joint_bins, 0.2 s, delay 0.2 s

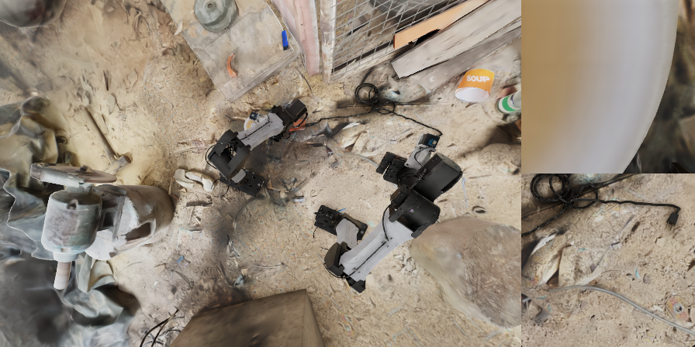R joints -12 77 96 -83 -7 -12, 276 -270 315, 45 3 -89, 3 -100 -2, 95. L joints -22 103 57 -53 -19 -117, 260 184 23, -1 36 -93, 100 4 0, 77. Camera 167 -50 1118, -11 18 -98, 39 -90 -21

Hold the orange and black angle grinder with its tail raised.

128 128 128 128 128 128 255 128 127 128 127 128 129 96
